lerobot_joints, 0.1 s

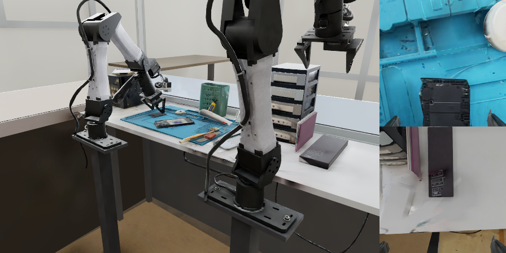R joints -13 78 99 -85 -5 -11, 273 -354 296, 44 0 -90, -1 -100 0, 92. L joints 14 95 52 -24 9 21, 351 371 31, 41 -5 -91, -15 -99 -1, 76. Camera -494 -560 380, 71 62 -33, 65 -76 0
{"right_j1.pos": -12.7, "right_j2.pos": 78.4, "right_j3.pos": 98.7, "right_j4.pos": -85.4, "right_j5.pos": -5.2, "right_j6.pos": -10.6, "right_grip.pos": 100, "left_j1.pos": 13.8, "left_j2.pos": 95.2, "left_j3.pos": 51.9, "left_j4.pos": -24.4, "left_j5.pos": 8.8, "left_j6.pos": 20.8, "left_grip.pos": 83}

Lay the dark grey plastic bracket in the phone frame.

{"right_j1.pos": -12.7, "right_j2.pos": 78.4, "right_j3.pos": 98.7, "right_j4.pos": -85.4, "right_j5.pos": -5.2, "right_j6.pos": -10.6, "right_grip.pos": 100, "left_j1.pos": 13.4, "left_j2.pos": 96.3, "left_j3.pos": 50.4, "left_j4.pos": -22.6, "left_j5.pos": 8.7, "left_j6.pos": 20.5, "left_grip.pos": 83}
